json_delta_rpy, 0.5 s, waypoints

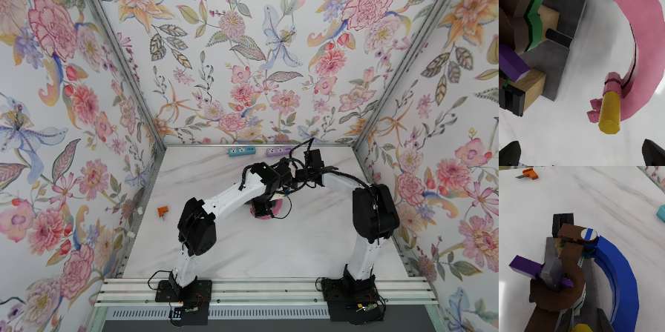R 414 -60 135, 19 86 -47, 98 -21 0, 17. L 287 37 156, 25 15 -96, -93 -23 -28, 93. Camera -128 70 892, 63 -1 -77, -1 -100 0

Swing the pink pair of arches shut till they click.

{"right": {"position": {"x": -0.3, "y": -0.1, "z": -0.7}, "rotation": {"roll": 0.0, "pitch": 0.1, "yaw": 0.1}}, "left": {"position": {"x": -4.0, "y": -5.8, "z": -4.0}, "rotation": {"roll": -0.2, "pitch": -0.1, "yaw": 2.3}}}
